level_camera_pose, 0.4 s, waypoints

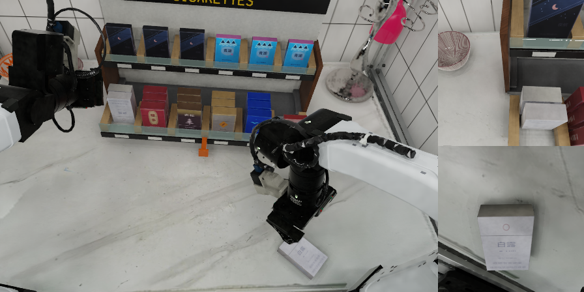R 191 640 290, 14 98 -12, 67 0 74, 83. L -251 505 527, 1 56 83, 100 0 -1, 71. Camera 742, 4 80 59, 100 -5 0
R548660323514598488567500574083 L437626382501556583600500499071

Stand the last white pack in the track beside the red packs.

R549662321518597485567499575084 L422629352501584555600500498072
